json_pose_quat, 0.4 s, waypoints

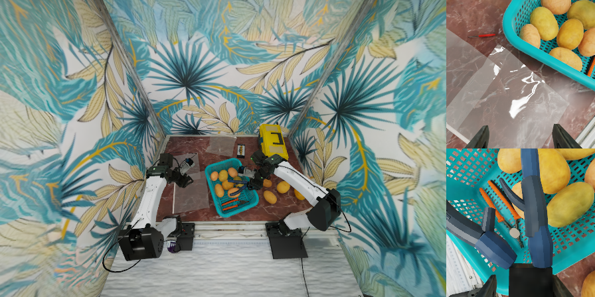R 201 -114 173, -10 34 -93, 92 -33 -22, 47. L 238 245 191, 32 -43 -84, -68 -73 11, 57. Camera -107 58 905, 62 -2 -78, -1 -100 2
{"right": {"position": [0.201, -0.114, 0.173], "rotation": [0.173, -0.814, -0.551, -0.057], "gripper": 0.047}, "left": {"position": [0.238, 0.245, 0.191], "rotation": [0.151, 0.899, -0.337, 0.234], "gripper": 0.057}}

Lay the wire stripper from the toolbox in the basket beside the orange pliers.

{"right": {"position": [0.165, -0.081, 0.176], "rotation": [0.220, -0.781, -0.581, -0.063], "gripper": 0.002}, "left": {"gripper": 0.058}}
